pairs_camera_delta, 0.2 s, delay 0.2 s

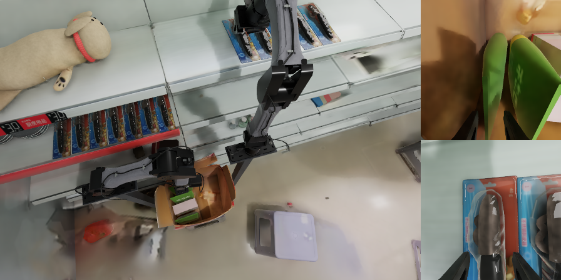R 111 -386 691, -25 -4 97, 95 -18 24, 49. L -165 250 1079, -14 30 94, 31 92 -24, 30. Camera 816, 0 -39 -92

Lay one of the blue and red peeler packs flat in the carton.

R: position x=-2 y=+2 z=+3 rotation rx=-0.7 ry=-0.4 rz=+0.0 grip=-49 | L: position x=+13 y=-7 z=-65 rotation rx=-3.7 ry=+0.9 rz=+0.3 grip=-1
